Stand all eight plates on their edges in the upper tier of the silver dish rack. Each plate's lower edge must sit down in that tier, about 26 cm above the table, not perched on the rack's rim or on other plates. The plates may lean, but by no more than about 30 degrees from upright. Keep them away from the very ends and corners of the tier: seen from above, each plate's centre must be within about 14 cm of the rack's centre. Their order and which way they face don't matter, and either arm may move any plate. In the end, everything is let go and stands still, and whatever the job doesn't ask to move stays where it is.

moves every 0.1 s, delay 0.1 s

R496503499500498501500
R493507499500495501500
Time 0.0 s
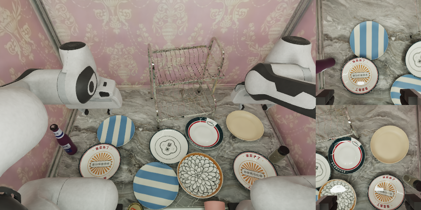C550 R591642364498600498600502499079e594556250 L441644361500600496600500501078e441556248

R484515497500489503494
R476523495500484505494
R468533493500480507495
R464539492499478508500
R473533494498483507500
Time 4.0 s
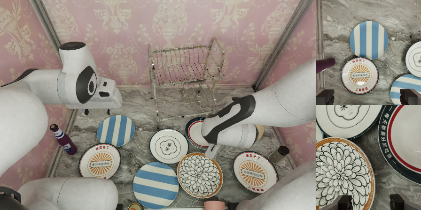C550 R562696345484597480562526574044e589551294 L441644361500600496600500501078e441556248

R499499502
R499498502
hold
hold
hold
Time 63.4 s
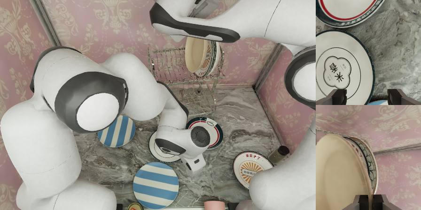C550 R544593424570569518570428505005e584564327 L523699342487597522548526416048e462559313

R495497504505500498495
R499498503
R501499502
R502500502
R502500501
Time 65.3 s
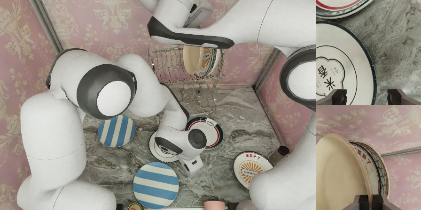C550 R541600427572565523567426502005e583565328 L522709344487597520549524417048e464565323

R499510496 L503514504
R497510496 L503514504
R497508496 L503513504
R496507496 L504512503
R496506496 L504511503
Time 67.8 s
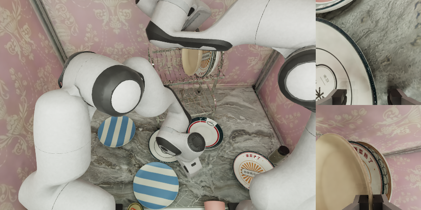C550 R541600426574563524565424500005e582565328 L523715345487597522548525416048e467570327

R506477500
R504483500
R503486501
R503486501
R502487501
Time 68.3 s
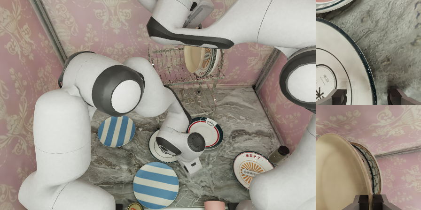C550 R543596426575562523564423501005e582564326 L523715345487597522548525416048e467570327

R501490500
R500495499
hold
R499502499
R499502500
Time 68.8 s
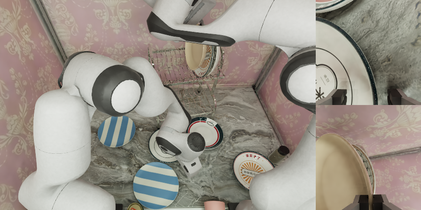C550 R543593426574563524564423502005e582564326 L523715345487597522548525416048e467570327

R500502500
R500502500
R500502500
R500502500
R499502500
R499502500
R499502500
R500502500
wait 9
R499504501
R498507501
R497513501
R496517502
R496519502
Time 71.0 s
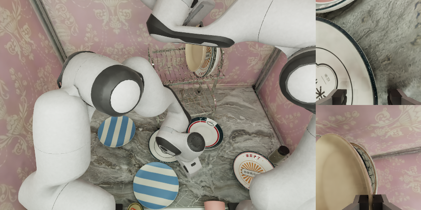C550 R543595426575562523563423503005e582564326 L523714345487597522548525416048e467570327

R497520502
R497515502
R497513501
R497511501
R497510501
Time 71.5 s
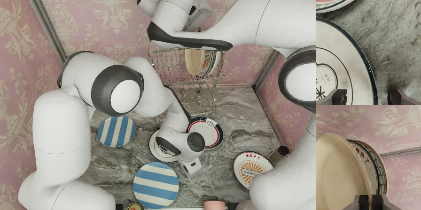C550 R543600426575562523563422503005e582564327 L523714345487597522548525416048e467570327

R495509500
R494509500
R491508499
R489507499
R490506499
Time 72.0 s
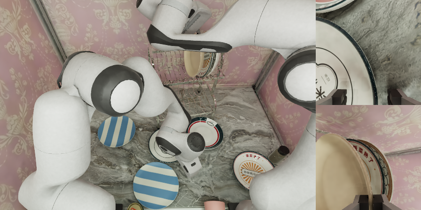C550 R542602426575561524563422503005e582565327 L523714345487597522548525416048e467570327

R493504500
R495503500
R497502501
R497502501
R497502501
R497501501
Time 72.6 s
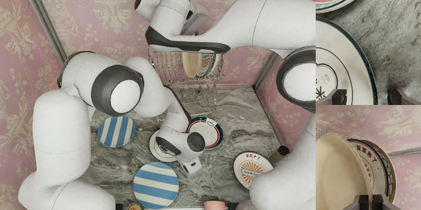C550 R540603426575561524563422502005e581565328 L523714345487597522548525416048e467570327

R497501501
R498500501
hold
hold
hold
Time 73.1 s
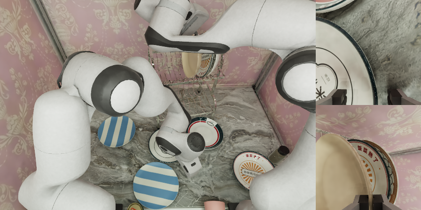C550 R540604426575562524564423502005e581565328 L523714345487597522548525416048e467570327

hold
hold
hold
hold
R500500499500500499515 L500500500500499499460
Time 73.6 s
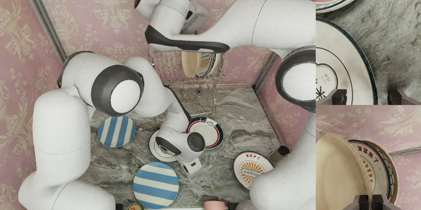C550 R540604426574563523564423502005e581565328 L523714345487597522548525416048e467569327

R500500500500500499515 L500500500500499499460
R495494498500500499514 L500493500500499499469
R491488497 L500485500500499499483
R487473491500501501500 L500475500500499499484
R484461487499502501500 L499466500499499500484
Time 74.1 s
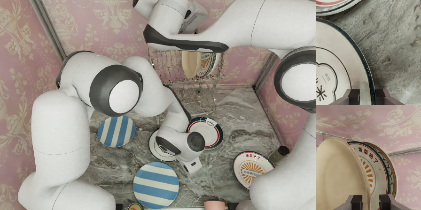C550 R538602426574563524565424501019e580565328 L523713346487597522549526417016e466568326

R493454483497502503500 L499465499498500500485
R502453482496502505500 L497467499498500499487
R512454482496503506500 L497472497498500499488
R526462478496503508506 L497476496498500499490
R536470474496504508506 L498478495497500498491
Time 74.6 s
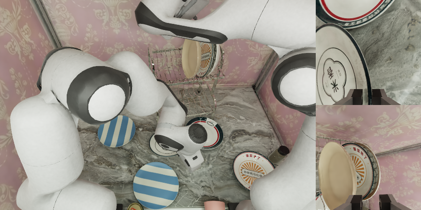C550 R535587421570569521570429500020e578564325 L523702347488597522549525416010e462562317

R542478473496503507500 L499479496496499498491
R547490473497502506500 L499480496496499497492
R548502471498502505500 L499480498496499497492
R546510471499502503500 L499482498497500497493
R547517470499502501506 L499483498497500497493
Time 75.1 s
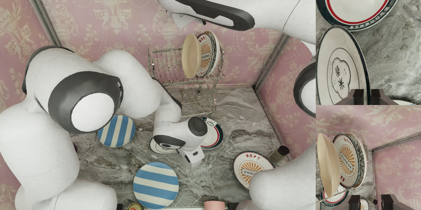C550 R547580415557581513582443499024e583557314 L522696347488598518549521416007e459558311

R548522469499503500506 L500484497497500497493
R550525469499503500500 L500484497497499497494
R552527469499504500500 L500485498497499497494
R553529469499504501500 L500485499498500496494
R552531469499504502500 L500485499498500496494
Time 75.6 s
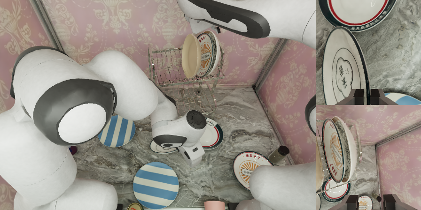C550 R561585408549587510587451497028e583552295 L522691346490599514550517415006e458555305

R541525474 L500487500499500497494
R539527474499502500505 L501486500499500497494
R539531473499502502505 L502485501499499497494
R542535471498503504500 L502484501499499497494
R537530474498502502500 L501486501
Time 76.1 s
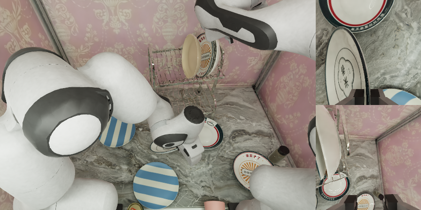C550 R573593403543590507590457493031e580551284 L522688346492599510550512414006e457554300

R535532473499503503505 L501486501499500497494
R533536472499503504505 L501486501499500497494
R534541470499503505500 L501485501498500497494
R529534473499502503500 L501487502
R526537472499502504500 L501486502499500498494
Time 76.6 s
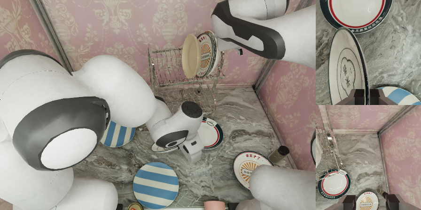C550 R584603398535594504593465489034e579551277 L522685346495600507550508414006e457553296

R523540471499502505500 L501486501499500498494
R523546469499503506500 L501485501498500498494
R521551468499503507506 L501483500498500497494
R518554468500503507506 L502482500498500497494
R515553468500503507500 L502482500498500497494
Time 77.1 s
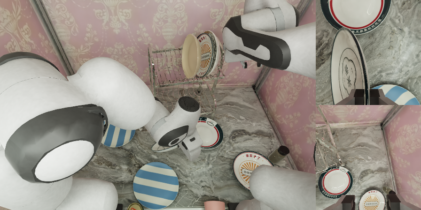C550 R590616393525597502596475485038e579551273 L521683347498600503551504414006e457552292

R510553468500503507500 L503480499497500497494
R507553469500503507500 L503479499496500497495
R505550470500502506500 L504478499496500497495
R502551471500502506505 L506474500496500496495
R500552472500502506505 L508471500495500495495
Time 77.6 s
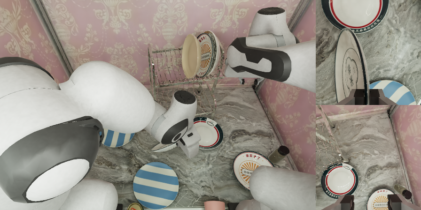C550 R592633388514599501597486479039e580551272 L520679347499600498551498414006e456551286

R499548474500502506500 L509471500495500494495
R498549474500502506500 L509466501495500494495
R497551475500503506500 L509462501494500493495
R498547478500502505500 L510463500494500493495
R497551479500502506505 L510457500494499492495
